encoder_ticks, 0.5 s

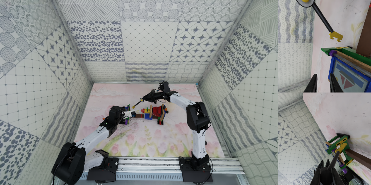R joints 21 123 93 -14 -55 77, 444 22 153, 9 91 -40, -47 -32 -82, 17. L joints -23 68 30 9 -8 74, 345 185 146, 83 -22 -50, -54 -11 -84, 22. Camera -95 65 906, 62 1 -78, 1 -100 0
2289,3452,3110,1888,1425,2926,17,1789,2822,2392,2146,1959,2884,22

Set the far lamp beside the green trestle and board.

2294,3500,3112,1920,1416,2927,0,1804,2825,2409,2135,1950,2857,22
